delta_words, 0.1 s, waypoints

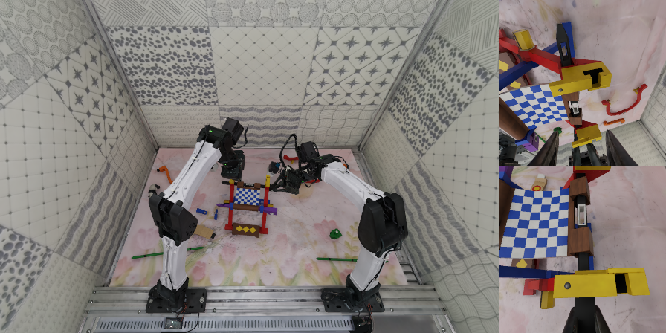R 107 716 484, -70 71 8, 10 -1 99, 16. L -34 646 496, 30 94 18, 17 -23 96, 46. Camera 881, 0 77 64, 100 0 0

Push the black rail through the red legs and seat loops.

R right 0 tipright 1 close 16 L left 5 down 20 near 1 tipnear 5 ccw 3 open 1
